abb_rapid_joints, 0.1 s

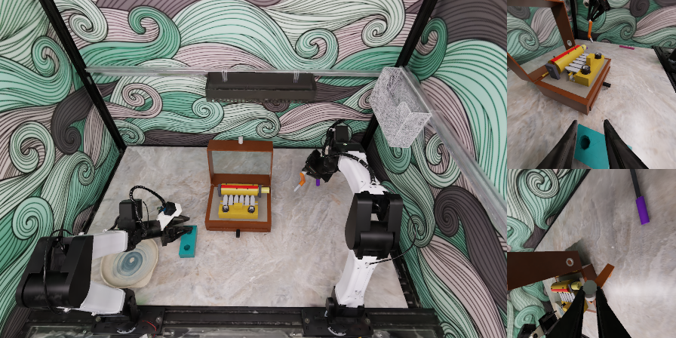R joints -2 107 91 -47 -25 37, 453 -249 176, 43 40 -81, -39 -72 -57, 15. L joints 2 82 23 11 59 43, 274 166 102, 38 -85 -36, -92 -40 0, 38. Camera -172 -52 900, 66 0 -75, 0 -100 1
T_ROB_R: MoveAbsJ [-1.6,106.9,91.2,-47.2,-24.7,36.5], vmax, fine, tool0;
T_ROB_R: g_MoveTo 15.0;
T_ROB_L: MoveAbsJ [2.3,81.7,23.4,11.2,59.5,43.0], vmax, fine, tool0;
T_ROB_L: g_MoveTo 37.9;

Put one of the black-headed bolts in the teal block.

T_ROB_R: MoveAbsJ [-3.3,105.9,85.4,-40.7,-24.3,51.5], vmax, fine, tool0;
T_ROB_R: g_MoveTo 0.0;
T_ROB_L: g_MoveTo 38.1;
